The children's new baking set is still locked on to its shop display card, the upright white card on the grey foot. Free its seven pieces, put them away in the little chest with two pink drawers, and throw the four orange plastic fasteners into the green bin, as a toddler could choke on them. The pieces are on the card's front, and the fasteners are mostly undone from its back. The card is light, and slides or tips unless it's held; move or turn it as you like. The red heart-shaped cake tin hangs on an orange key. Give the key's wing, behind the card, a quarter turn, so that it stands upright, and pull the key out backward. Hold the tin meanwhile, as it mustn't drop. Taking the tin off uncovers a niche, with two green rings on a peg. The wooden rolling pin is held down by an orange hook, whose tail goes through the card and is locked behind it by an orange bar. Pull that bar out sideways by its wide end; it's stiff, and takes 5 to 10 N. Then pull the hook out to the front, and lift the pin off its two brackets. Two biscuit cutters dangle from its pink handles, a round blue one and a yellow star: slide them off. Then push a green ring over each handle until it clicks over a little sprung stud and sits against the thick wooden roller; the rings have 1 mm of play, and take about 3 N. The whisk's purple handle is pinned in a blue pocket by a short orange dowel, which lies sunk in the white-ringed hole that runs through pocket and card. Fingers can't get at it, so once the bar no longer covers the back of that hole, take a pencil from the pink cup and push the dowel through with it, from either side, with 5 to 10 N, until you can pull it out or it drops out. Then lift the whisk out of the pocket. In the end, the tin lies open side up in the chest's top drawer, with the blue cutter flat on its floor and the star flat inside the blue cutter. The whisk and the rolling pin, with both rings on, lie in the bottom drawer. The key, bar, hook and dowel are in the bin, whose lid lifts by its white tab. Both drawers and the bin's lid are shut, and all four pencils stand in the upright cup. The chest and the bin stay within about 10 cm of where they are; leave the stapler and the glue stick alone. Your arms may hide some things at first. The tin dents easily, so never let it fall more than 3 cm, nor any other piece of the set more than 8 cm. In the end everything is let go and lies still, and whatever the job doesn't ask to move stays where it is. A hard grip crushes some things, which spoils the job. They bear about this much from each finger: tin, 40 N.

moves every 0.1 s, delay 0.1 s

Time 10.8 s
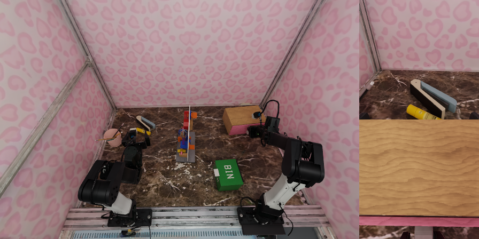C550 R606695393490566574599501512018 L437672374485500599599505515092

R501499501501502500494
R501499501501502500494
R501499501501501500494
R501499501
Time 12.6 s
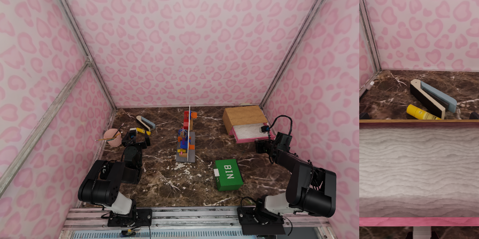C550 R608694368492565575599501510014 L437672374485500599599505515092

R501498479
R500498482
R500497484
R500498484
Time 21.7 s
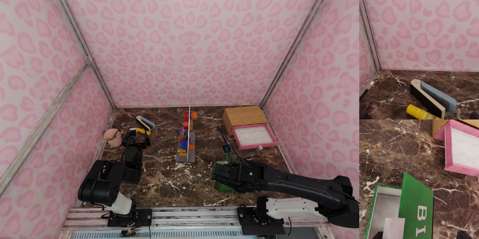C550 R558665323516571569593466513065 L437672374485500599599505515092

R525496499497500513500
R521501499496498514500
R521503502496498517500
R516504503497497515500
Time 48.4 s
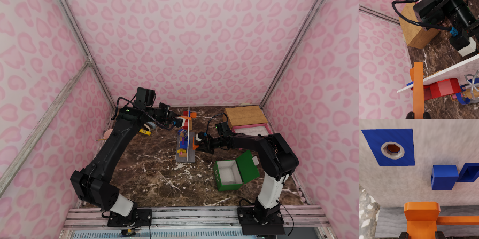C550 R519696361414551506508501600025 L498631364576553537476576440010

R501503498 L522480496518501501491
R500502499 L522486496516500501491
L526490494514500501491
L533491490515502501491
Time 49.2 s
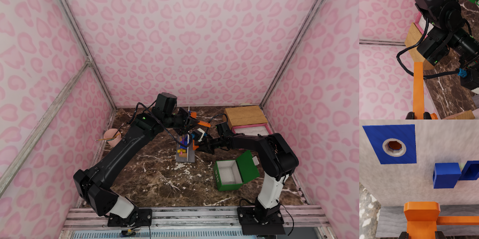C550 R519697360415552506508501600025 L517628353580550533465584458010

L526503495509500501491
L525509499507498502491
L525512498507498502491
L531515494507499503491
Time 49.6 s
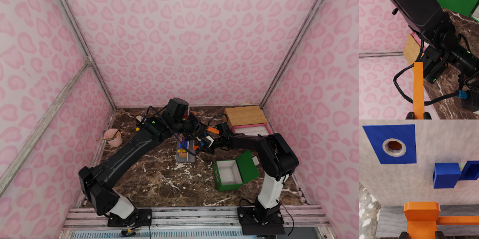C550 R519697360415552506508501600025 L526631347580552529459584463010

L525511496506499502491
L523513497506498502491
L523515496506497502491
L527520493506498503491
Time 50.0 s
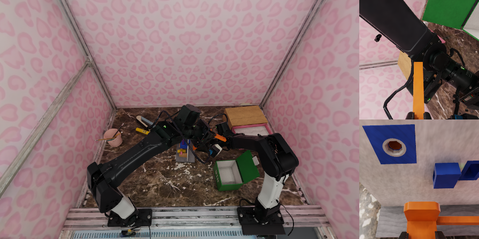C550 R519697360415552506508501600025 L534637342579556525453581466010

L523515495505498502491
L520518497505497503491
L520519496505496503491
L523525492505497505491
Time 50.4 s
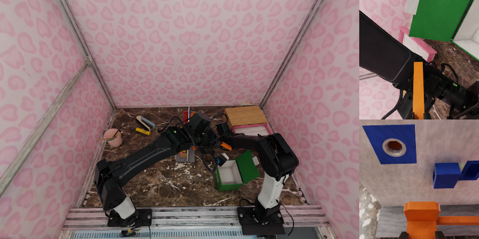C550 R519697360415552506508501600025 L541645336576561522447578468010

L520519495505497503491
L517522496504496504491
L516523496505495504491
L518528492504495505491
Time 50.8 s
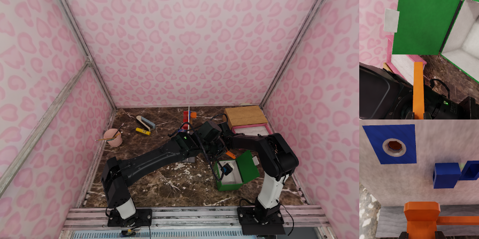C550 R519697360415552506508501600025 L546653331572566519440574471010

L515523494504496504491
L513525495504495505491
L512526495505495505491
L512533491504495507491
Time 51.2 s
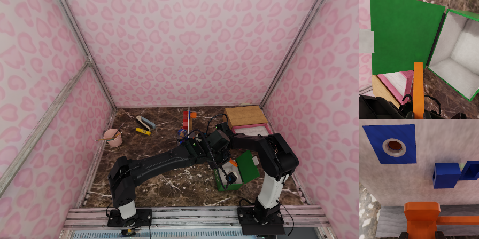C550 R519697360415552506508501600025 L550662325567572517433569472010

L510527493504495505491
L508528498504495504491
L505526503505494502491
L506526503505494501491
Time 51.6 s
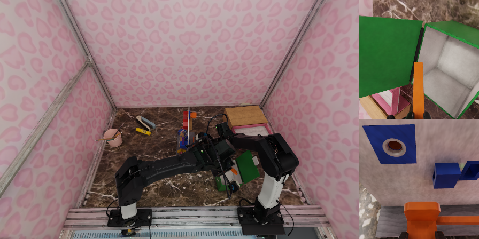C550 R519697360415552506508501600025 L552672320561578516427563473010

L506522502505495500491
L507517504505495498491
L507512507505495497491
L507510509505494496491
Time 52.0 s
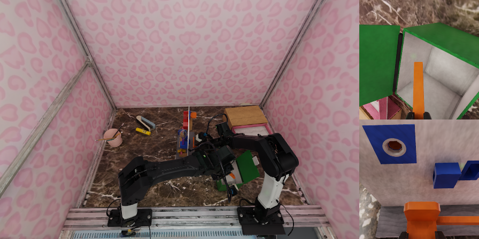C550 R519697360415552506508501600025 L552680319557580517424560473010

L506510508505495496491
L505509508505495496491
L506508507505495497491
L506507508505495496491
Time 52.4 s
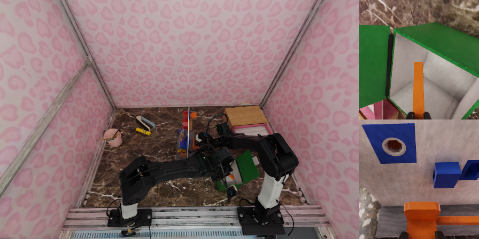C550 R519697360415552506508502600025 L552684319557580517425560473010

L506507508504495496491
L505506507504495497491
L505502507504495497516
L505500507504495497516
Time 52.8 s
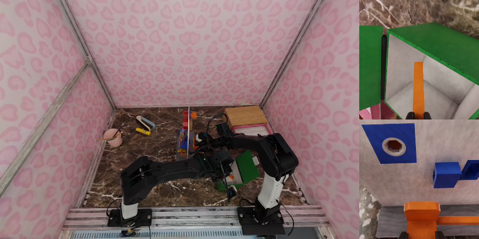C550 R519697360415552506508502600025 L553686319557580517425560473010

L504499507504495497513
L504499506504495497500
L504499506504496497500
L503499505504496497500
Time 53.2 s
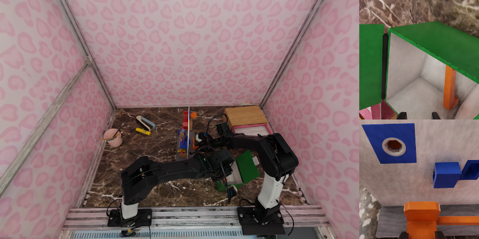C550 R519697360415552506508502600025 L553686320558579519426561472024

L502499504503497498500
L501499503
L501498502
hold
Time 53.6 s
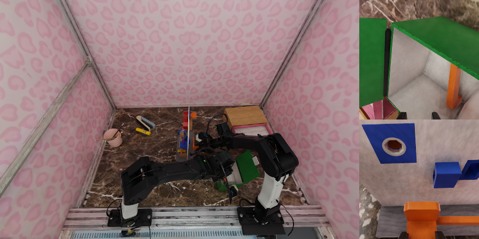C550 R519697360415552506508502600025 L554686321559578523428563472024

hold
hold
hold
R504501501495504498490 L497485497499500500500
R508501502491508496490 L494470495498499499500
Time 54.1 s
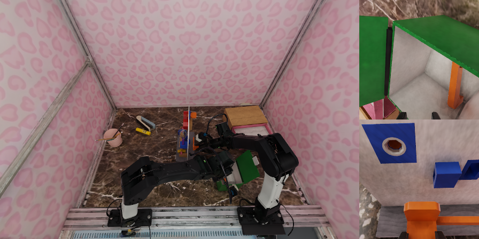C550 R519697360415552506508502600025 L554686321559577523428563472024

R509501502489509495490 L492461495497499499500
R514498504487513493490 L494452494493495495500
R517494506486516492490 L495450492489492492500
R522489507486518490490 L494460491484488490500
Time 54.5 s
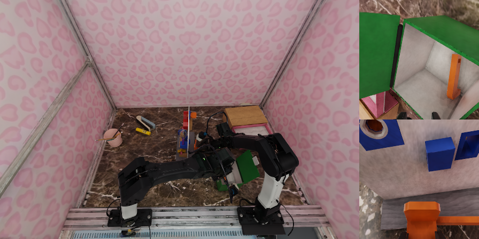C550 R522700360419558506517515597025 L552680320558578523429562467024

R525483507486520490490 L493468491480486490500
R529475507489521489490 L493471493478485489500
R532471505489522488490 L494471495477484488500
R536467502492521488490 L493469499478484488500
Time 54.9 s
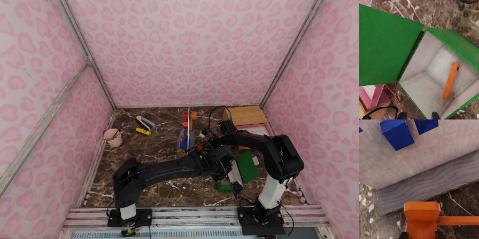C550 R529698361427568510537526589025 L551673318561577518439560448024

R538464500494521488490 L493469501480485488500
R534468497496517489490 L494473500483488490500
R533467495499514489490 L494474500485489491500
R533466493502512489490 L494475501485490491500
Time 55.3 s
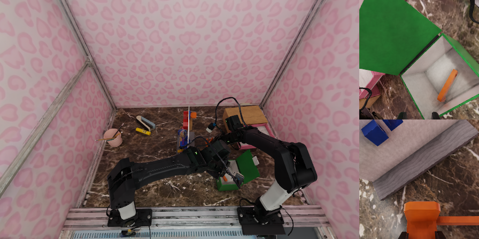C550 R539690361438576518556527578025 L550668319565574515454555430024

R536462491503512489490 L493474502485490491500
R528468493504509491490 L494476502488492492500
R526466491506507491490 L494476502489492492500
R527467487507505491490 L494475503488492491500
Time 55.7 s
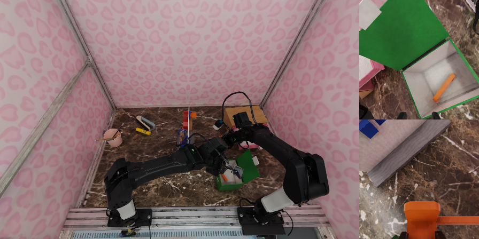C550 R548681359448582525566520572025 L548665320568572513465548419024

R531462484508505490490 L493474505487491491500
R525466489509504492490 L493476504490493492500
R523466486510501491490 L493475504490493492500
R524468481511499489490 L493474504489493491500
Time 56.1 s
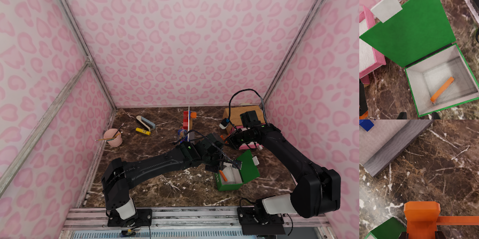C550 R555673355456584532572511569025 L547662322570570513475541412024

R528465477512499487490 L492473506487491490500
R523468483512498490490 L493475505490493491500
R522470480512496489490 L493474505490493491500
R522473476512495487490 L493473506489492490500
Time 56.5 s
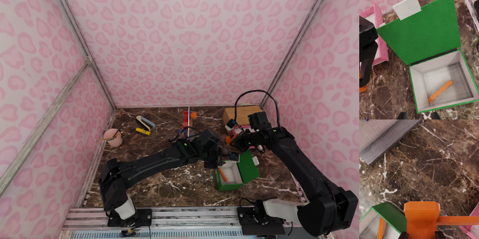C550 R562665349464585539572499569025 L545659324573567512486532406024

R523472471513494486490 L491472508488491489500
R522472465515491484490 L489468511486489488500
R520477461516488483490 L488465513484488486500
R516485469512489485490 L491470510487491488500
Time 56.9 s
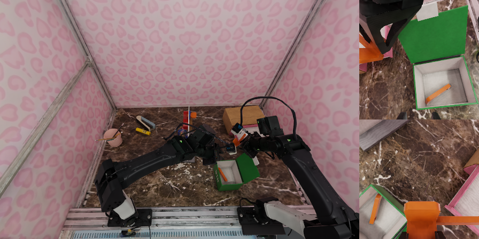C550 R568658340471583547568483572025 L543655327576564513498521402024

R510499467509486484490 L490468511486490487500
R504510466507483483490 L488466513485489486500
R497523466503480483490 L486463516484488484500
R493527469502480486490 L485462517485488484500
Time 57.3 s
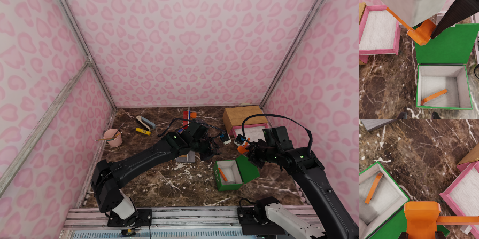C550 R569657330475582551554468578025 L539650332579560514513505401024

R492527478500483488490 L488466512488491486500
R490531482498486491490 L489469509488493487500
R488531485497489493490 L488471509489493487500
R485534486496489494490 L487470511489493487500
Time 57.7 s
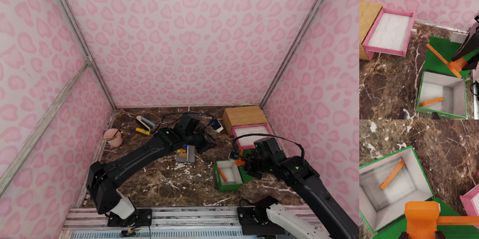C550 R566667321475587542534467588025 L535645338583554516525489404024

R488522493499493497490 L490472508493495489500
R491523497500497499490 L488471509492494488500
R492528500501499500490 L485470512490493487500
R492528500501499500490 L484470512491493487500
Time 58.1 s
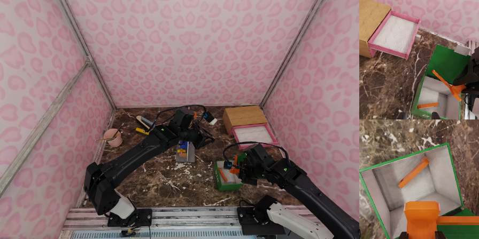C550 R562677316477591534524472593025 L532641342585549518533476409024

R494515502503499501516 L481469515489492486500
R494501507505500502516 L479469516486491485500
R495496508505500503512 L475469519484490483500
R497496506504500502500 L473469521483489482500
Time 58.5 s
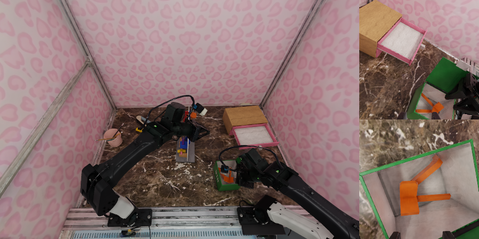C550 R561683315477592531523474594040 L526636349587543522540460418024

R498497504504500501500 L473470519482490482500
R498497504504500501500 L473471518482491482500
R498498503503500501500 L472474518482491482500
R499499502 L472477517481492482500
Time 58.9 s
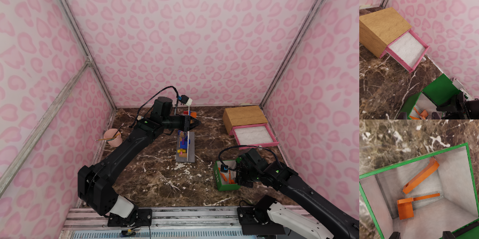C550 R561683316477592533523472593040 L517632358589536527545438435024

L473481516481493483500
L474483516481494483500
L475489516480495484500
L476495517479495484500
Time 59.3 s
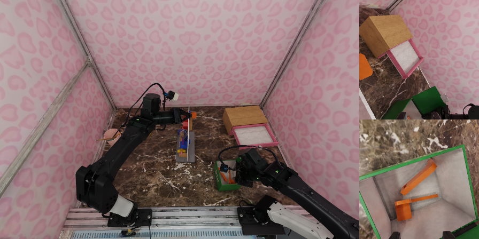C550 R560683316477591534523471593040 L507630366590529531541420456024

L478503517478496485500
L480509517477497486500
L482513516476498487500
L483514515476498487500
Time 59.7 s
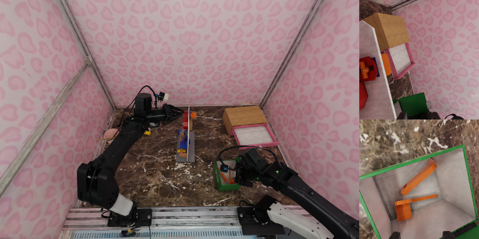C550 R560683316477591534523471593040 L500632372591525533532407480024

L484517513476499487500
L486520512476500488500
L488523510476500488500
L490524509476501489500
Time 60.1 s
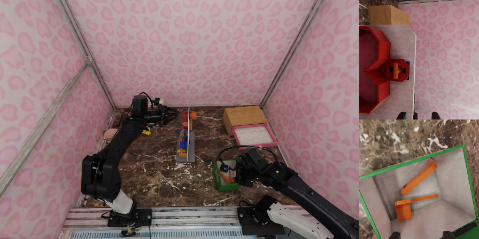C550 R560683316477591534523471593040 L494640377592523531522403508024

L492527506476501489500
L493527505476502490500
L494531502476502490500
L496531501476503490500
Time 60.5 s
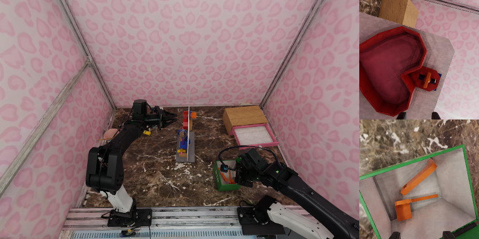C550 R560683316477591534523471593040 L492651380594522526513407534024

L498531498477503491500
L499526497479503492500
L499521496483503493500
L498510497490503495500
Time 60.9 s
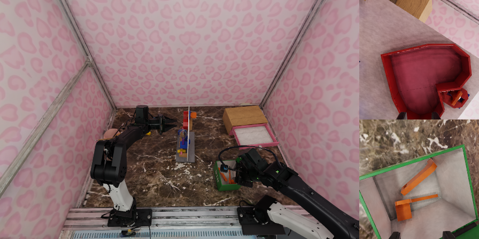C550 R560683316477591534523471593040 L492662379596522520507418556024

L498508498492503496500
L498508497493502496500
L499510497492502497500
L499510497492502497500
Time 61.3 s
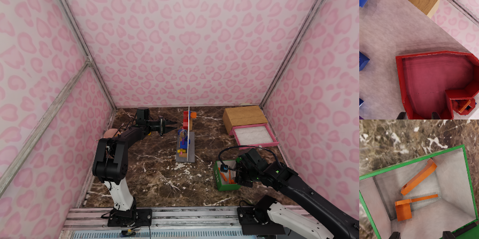C550 R560683316477591534523471593040 L492666379596521517505423564024

L499509497493503497500
L499509497494503497500
L499509496494503497500
L499508496494502497500
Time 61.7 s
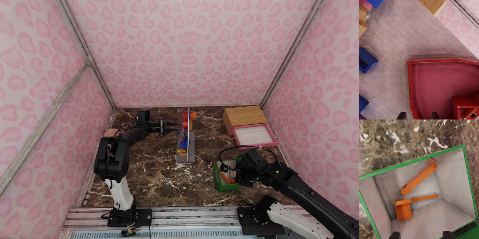C550 R560683316477591534523471593040 L492669378597521515505428569024

L499505497496502497500
L499503498498502498500
L499501498499502498500
L499500498499502498500
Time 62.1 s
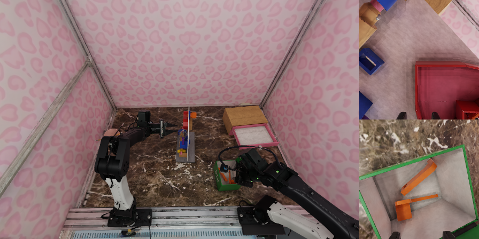C550 R560683316477591534523471593040 L492671378597521515504430572024

L499500498499502498500
L499500498499502498500
L499501498
hold
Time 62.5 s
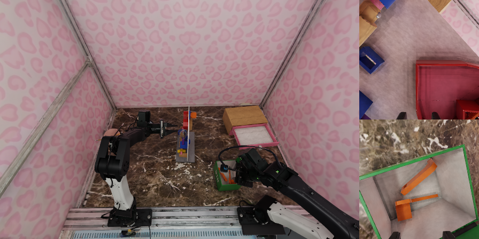C550 R561683316477591534523471593040 L493671378597520513504431572024

hold
hold
hold
hold
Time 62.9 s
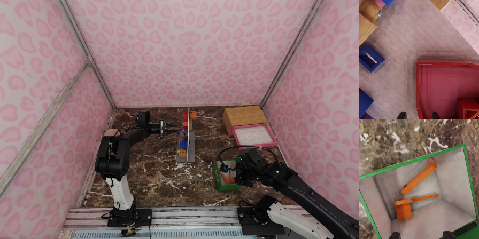C550 R561683316477591534523471593040 L492671377597519513504431572024

hold
R498485502502498501500 L510503502501500501500
R497470504504497503500 L521507504
R496468505504497503500 L521507504
R488471517508493506500 L527507505
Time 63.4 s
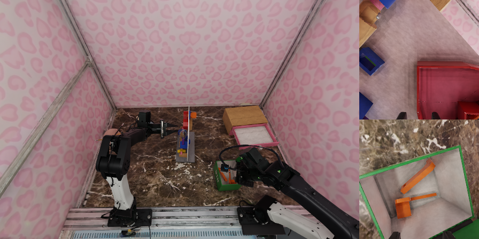C550 R560679317476590535523470593040 L494672378598519512504431572024

R482480525511489506500 L528505507502498501500
R483484526511489506500 L524504508503498501500
R476480534514486508500 L516502507503497501500
R473477539517484510500 L507498508503497501500
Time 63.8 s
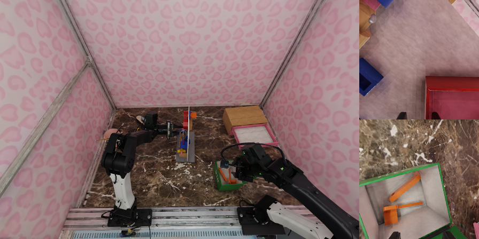C550 R557675321470587539518465592040 L502675377598519510506432573024

R475477535516486510500 L503496507503497502500
R472474538518484511488 L502497506502497502500
R470473541519483511488 L502498506502497502500
R475475535517486509493 L502497505502497501500
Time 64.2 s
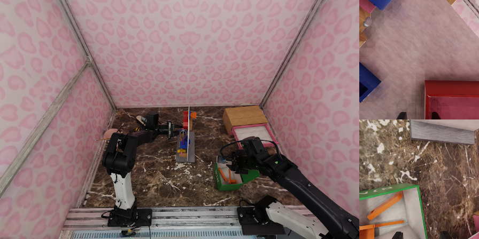C550 R552673330459581543510458590032 L503675378598519511505431572024

R474472538519484510500 L502497505
R473468541522482511500 L502496503
R478472535519486510500 L502496502
R476471536520484510500 L502495501
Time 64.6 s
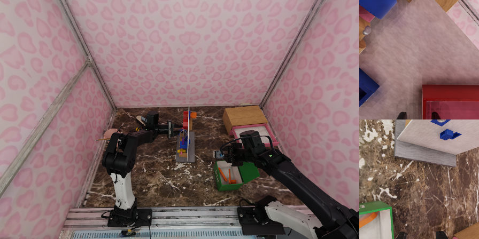C550 R546670339449573545502448586028 L503675379597520513505431572024

R475468537522483511500 L501495501
R474468543524481512500 L501496500
R474467544525480513500 L500496500
R474464543527479514500 L500497500
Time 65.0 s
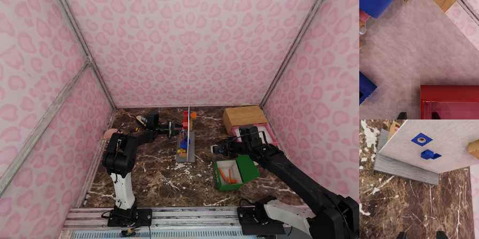C550 R541668348437563546496438578028 L503675379597520513504430572024

R475462541528478514500 L500498500
R476462538529478514500 L500498500
R478463536529478514500 L500498499
R481465533529478514500
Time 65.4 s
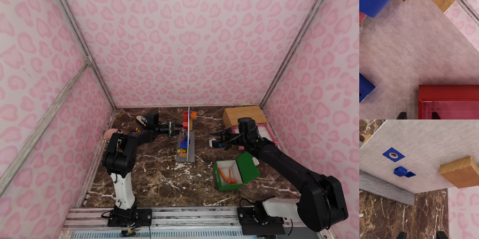C550 R535664359423547543491425566028 L503675380597520514504430571024

R483466532529479513500
R485467530529479513500
R486467528529479513500
R488469526528479512500
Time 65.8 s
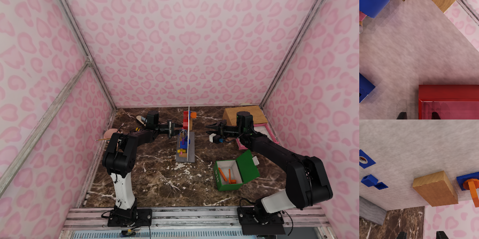C550 R530660369411529535491413549028 L503674380597520514504430571024

R490471524528479512500
R494476515523484509500
R496479512521485508500
R497481511520486507500
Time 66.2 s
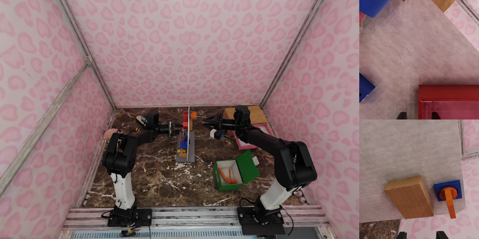C550 R527656375404514524493405531028 L503674380597520514504430571024

R497482515519487506500
R500488512515491504500
R500490509513493504500
R500490508512493503500
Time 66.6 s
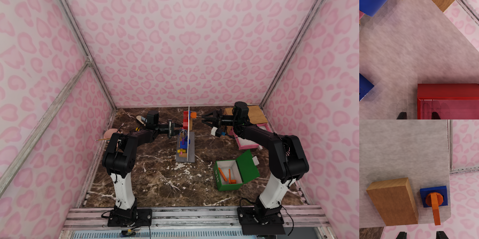C550 R525652378401507514496402518028 L503674380597520514504430571024

R500491511512493503500
R500493513511493503500
R501494512511493503500
R502496511510495503500
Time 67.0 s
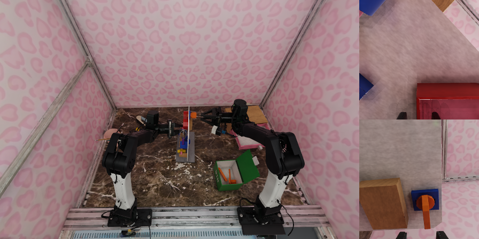C550 R524650380400503508498401510028 L503674380597520514504430571024

R503497508508497502500
R504497506505499501500
R504497506504499501500
R504498507503500501500
